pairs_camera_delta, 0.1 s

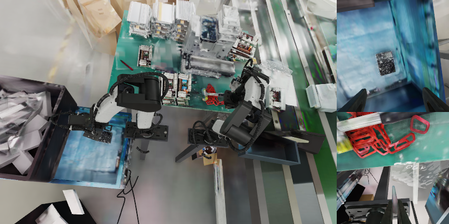R 293 -28 916, -16 40 90, 97 22 8, 7. L -349 69 896, -37 12 92, 34 -90 26, 80. Camera 875, 16 -38 -91

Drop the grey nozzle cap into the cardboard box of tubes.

R: position x=+26 y=+23 z=+7 rotation rx=-0.4 ry=+2.1 rz=+4.8 grip=-4 | L: position x=+0 y=+0 z=+0 grip=+1
